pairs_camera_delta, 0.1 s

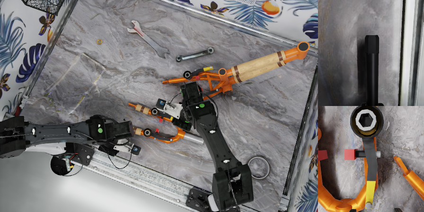R 74 43 1114, -29 13 95, 37 -90 23, 38. L -162 158 1140, 15 37 92, -37 88 -29, 11. Camera 1181, 0 -25 -97

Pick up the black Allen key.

R: position x=+0 y=+0 z=+0 grip=+1 | L: position x=+9 y=-7 z=+7 rotation rx=+2.9 ry=+2.8 rz=-1.2 grip=-11
